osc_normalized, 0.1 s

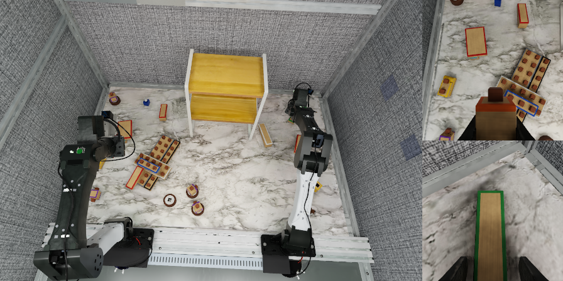R 627 -426 19, 58 -37 -73, -53 -85 1, 53. L 280 332 241, 57 4 -82, 8 -100 0, 31. Camera -91 0 981, 48 0 -88, 4 -100 2

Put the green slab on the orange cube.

[0.000, 0.000, 0.000, 0.000, 0.000, 0.000, -0.14, 0.000, 0.000, 0.000, 0.000, 0.000, 0.000, 1.00]
